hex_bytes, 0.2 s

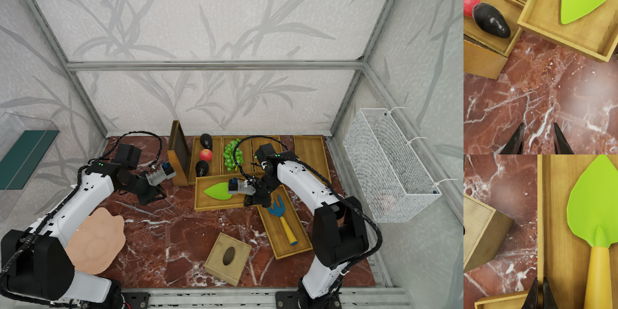R 51 751 406, -49 87 -9, -6 6 100, 6. L -243 724 431, 43 86 25, 51 0 -86, 29. Camera 886, 0 77 64, 100 0 0

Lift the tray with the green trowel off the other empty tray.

8AD7709C793080B666FFF800800800800800800B3A
